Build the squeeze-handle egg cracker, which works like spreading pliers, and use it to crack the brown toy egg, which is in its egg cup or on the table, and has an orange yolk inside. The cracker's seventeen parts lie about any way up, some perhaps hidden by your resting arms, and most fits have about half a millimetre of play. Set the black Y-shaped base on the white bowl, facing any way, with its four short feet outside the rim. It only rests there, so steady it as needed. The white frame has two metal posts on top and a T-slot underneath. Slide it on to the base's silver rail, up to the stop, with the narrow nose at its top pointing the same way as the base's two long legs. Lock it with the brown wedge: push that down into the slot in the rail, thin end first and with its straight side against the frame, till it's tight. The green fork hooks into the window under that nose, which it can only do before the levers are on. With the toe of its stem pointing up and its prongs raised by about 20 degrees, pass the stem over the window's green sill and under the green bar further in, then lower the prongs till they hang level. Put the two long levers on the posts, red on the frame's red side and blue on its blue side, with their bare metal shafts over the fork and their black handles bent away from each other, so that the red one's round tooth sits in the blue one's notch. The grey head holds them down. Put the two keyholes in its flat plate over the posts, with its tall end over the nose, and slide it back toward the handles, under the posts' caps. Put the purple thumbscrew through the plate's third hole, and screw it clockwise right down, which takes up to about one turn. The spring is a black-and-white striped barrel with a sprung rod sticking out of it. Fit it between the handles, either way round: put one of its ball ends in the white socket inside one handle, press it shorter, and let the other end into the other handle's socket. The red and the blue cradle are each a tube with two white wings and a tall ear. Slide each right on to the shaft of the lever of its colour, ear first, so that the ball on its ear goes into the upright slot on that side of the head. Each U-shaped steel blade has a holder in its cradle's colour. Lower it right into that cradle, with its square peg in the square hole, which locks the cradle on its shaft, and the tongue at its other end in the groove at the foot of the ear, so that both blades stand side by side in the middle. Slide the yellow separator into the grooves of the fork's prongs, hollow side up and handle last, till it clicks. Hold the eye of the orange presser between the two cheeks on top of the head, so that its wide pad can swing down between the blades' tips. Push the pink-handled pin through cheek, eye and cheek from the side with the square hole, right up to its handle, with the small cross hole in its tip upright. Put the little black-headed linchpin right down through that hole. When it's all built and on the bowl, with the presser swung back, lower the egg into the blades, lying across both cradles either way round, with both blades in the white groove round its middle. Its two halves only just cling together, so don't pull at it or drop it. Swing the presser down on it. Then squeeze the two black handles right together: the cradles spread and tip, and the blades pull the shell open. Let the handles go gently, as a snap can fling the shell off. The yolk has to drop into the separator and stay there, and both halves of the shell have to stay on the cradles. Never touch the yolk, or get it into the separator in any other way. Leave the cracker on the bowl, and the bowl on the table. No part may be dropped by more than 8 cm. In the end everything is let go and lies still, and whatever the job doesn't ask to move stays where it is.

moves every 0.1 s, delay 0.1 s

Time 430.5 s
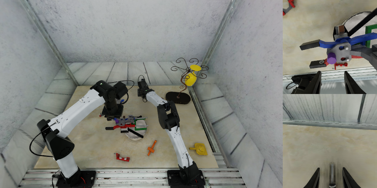C548 R503686428492565576599499512038 L459645333502600504599498486036

R502522502497500499500
R502522502497500499500
R502522502497500499500
R503524501497500499500
R503524501497500499500
R502522500497500499500
R501517500
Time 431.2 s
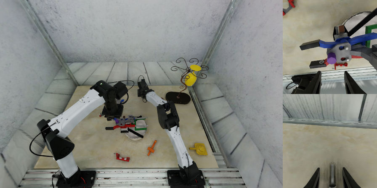C548 R503688428492565575599499512038 L459645333502600504599498486036

R501515501
R501515501
R501515501
R501515501
R501514501
R501513500
R501508500
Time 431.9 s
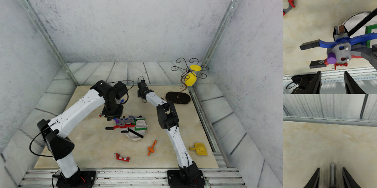C548 R503691428492566575599499512038 L459645333502600504599498486036

R500502500
hold
hold
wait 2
R500501501500500500461
R500501500500500500462
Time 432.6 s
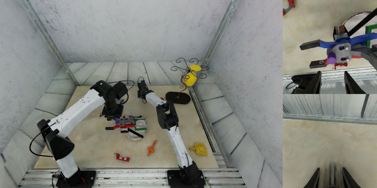C548 R503692428492567574599499512027 L459645333502600504599498486036

R500501500500500500484
hold
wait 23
R500501500500500500539
R500501500500500500539
R501492491500500500524
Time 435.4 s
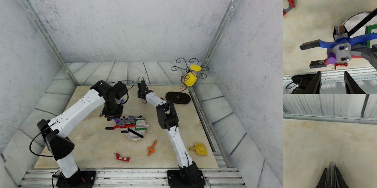C548 R503692428492567574599499512026 L459645333502600504599498486036

R502484482
R502472475
R503455474
R501446476
R498440477504500502500
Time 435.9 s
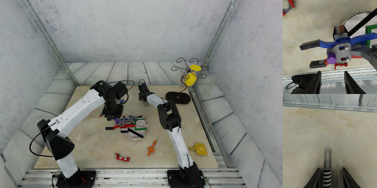C548 R506693420494570571599498511038 L459645333502600504599498486036

R496446485505500502500
R497458491504500501500
R499473495
R501482495
R501482495
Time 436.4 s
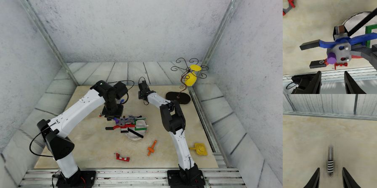C548 R505683417492568573599499512038 L459645333502600504599498486036

R501482495
R501482495
R501482495
R501482495
R500481495
R500481496
R500481496
R499480497
R499480497
R499480497
R499480497
R499480498
R499479498
R499479498
R499479498
R498479498
R498479498
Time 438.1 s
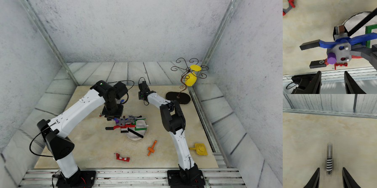C548 R505684416493569572599498512038 L459645333502600504599498486036

R498481498
R499485499
R500488499
R500489498
R500488499
R499495504
R498499509
R498503512
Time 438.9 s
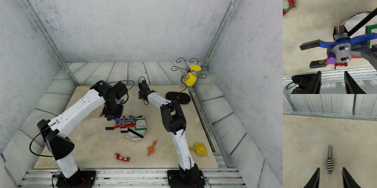C548 R505681416493568573599498512038 L459645333502600504599498486036

R498504512
R500514510
R500519509
R500519509499501499500
R499517510
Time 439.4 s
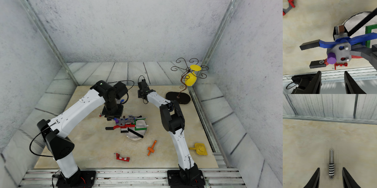C548 R504681419492566574599499512038 L459645333502600504599498486036

R500515510
R500513511
R500512509
R501511507
R501509506
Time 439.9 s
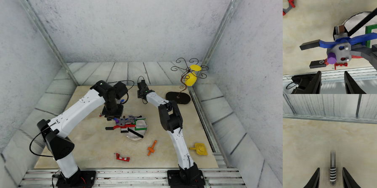C548 R503684421492566574599499512038 L459645333502600504599498486036

R501508505
R502508505
R502509504
R502509504
R502509504
R502509504
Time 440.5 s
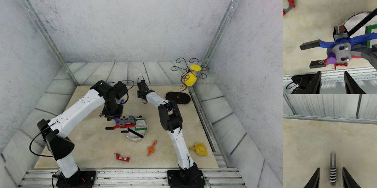C548 R503684421492566574599499512038 L459645333502600504599498486036

R502508504
R502505503
R502501503
R502498502
R501498502
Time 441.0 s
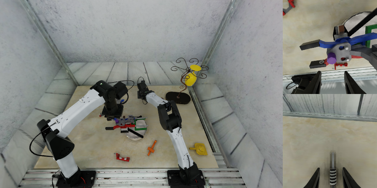C548 R503687422492567574599499511038 L459645333502600504599498486036

R501498502
R501498502
R501498502
R501499502
R501499502
R501499502
R501499502
R501499502
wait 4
R499504504
